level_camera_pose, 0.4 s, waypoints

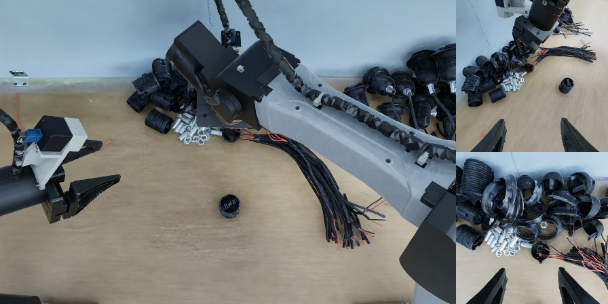R -3 573 294, -7 92 37, 100 7 1, 56. L -179 498 172, 75 48 45, 52 -3 -85, 58. Camera 687, 0 93 35, 100 0 0
R499643323493592537600507501056 L455625293575548545552497415058

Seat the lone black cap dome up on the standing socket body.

R502650322500593536600500502056 L456622293578543545550499414057
